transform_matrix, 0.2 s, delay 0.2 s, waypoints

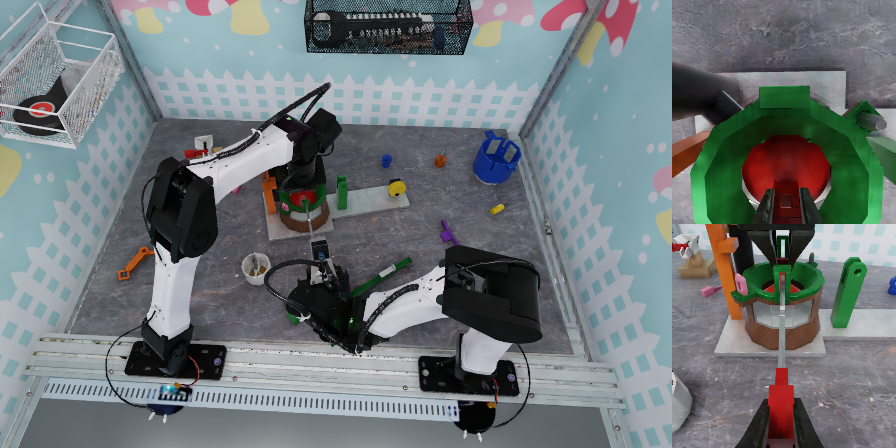R 202 20 105, 92 24 -29, 26 -97 0, 14. L 394 72 117, 33 8 -94, 24 -97 0, 16. Camera -198 -32 845, 56 2 -83, 5 -100 1
right matrix: 0.281 0.257 0.925 0.202 0.078 -0.966 0.245 0.020 0.957 0.004 -0.292 0.105; gripper: 0.014
left matrix: 0.912 0.243 0.329 0.394 0.229 -0.970 0.082 0.072 0.339 0.000 -0.941 0.117; gripper: 0.016

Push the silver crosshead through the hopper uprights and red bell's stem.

right matrix: 0.276 0.254 0.927 0.212 0.074 -0.967 0.243 0.025 0.958 0.002 -0.286 0.109; gripper: 0.000
left matrix: 0.910 0.242 0.336 0.394 0.225 -0.970 0.090 0.072 0.347 -0.006 -0.938 0.117; gripper: 0.000
